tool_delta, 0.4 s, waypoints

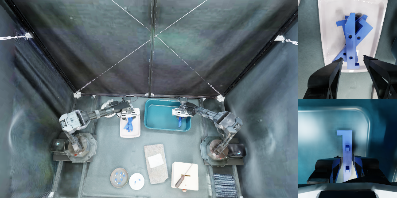R 268 1238 453, 0 100 -1, 100 0 -9, 19. L -113 1159 415, 0 100 -1, 99 0 14, 35. Camera 1258, 2 89 45, 100 -2 0

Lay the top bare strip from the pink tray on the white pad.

R499500503500500499511 L500500500500500500499
